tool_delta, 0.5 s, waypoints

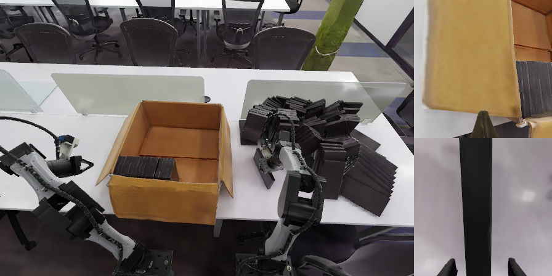R 288 815 468, -7 97 23, 97 1 23, 49. L -451 659 393, 40 73 55, 90 -43 -7, 0. Camera 890, 0 78 63, 100 -1 0

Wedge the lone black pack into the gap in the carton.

R501500502499499500499 L500500500
